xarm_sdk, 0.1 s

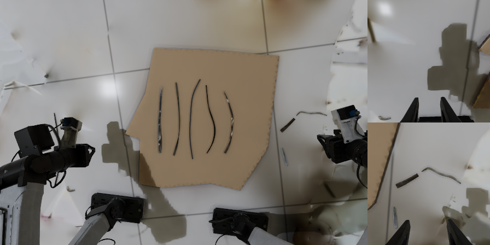R 358 -429 122, 22 11 -97, 41 -91 -1, 49. L 216 325 88, 0 -9 -100, 14 -99 9, 31. Camera 397 -13 746, -8 4 -100, 11 -99 -5
right.set_servo_cartesian([358.3, -429.4, 121.8, -179.2, -14.5, 23.9])
right.set_gripper_position(442)
left.set_servo_cartesian([216.0, 324.6, 87.7, 174.9, 0.9, 8.3])
left.set_gripper_position(276)

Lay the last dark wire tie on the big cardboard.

left.set_servo_cartesian([205.2, 366.8, 94.2, 176.5, 0.8, 6.2])
left.set_gripper_position(288)
